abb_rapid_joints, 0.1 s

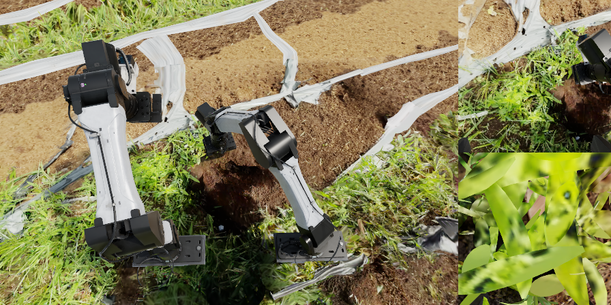R joints 37 139 96 -41 4 21, 380 58 292, 12 0 -99, 26 -97 3, 66. L joints 13 77 99 -84 7 11, 276 252 674, 49 -2 -87, -1 -100 1, 95. Camera -162 44 1237, 49 -2 -87, -3 -100 1
T_ROB_R: MoveAbsJ [36.6,139.0,96.2,-41.3,4.2,21.0], vmax, fine, tool0;
T_ROB_R: g_MoveTo 65.7;
T_ROB_L: MoveAbsJ [12.9,76.5,98.5,-83.6,7.2,11.1], vmax, fine, tool0;
T_ROB_L: g_MoveTo 94.6;

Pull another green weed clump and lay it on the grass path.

T_ROB_R: MoveAbsJ [36.4,138.6,95.0,-39.8,2.9,21.0], vmax, fine, tool0;
T_ROB_R: g_MoveTo 66.0;
